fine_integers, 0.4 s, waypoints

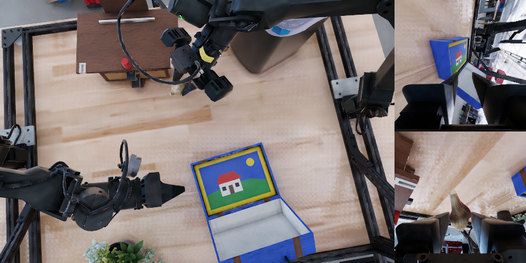R 85 1 151, -33 56 -76, -87 -50 1, 32. L -144 45 128, -7 -91 -41, 7 -42 91, 27. Camera -121 -3 697, 17 -3 -98, -15 -99 0
8502,83,15106,-23030,13391,8530,3189,-14392,4503,12803,19986,227,-1119,2704

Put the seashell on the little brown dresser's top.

18715,4603,16773,-17727,18396,6747,2553,-14739,657,11243,19971,172,-1082,2818
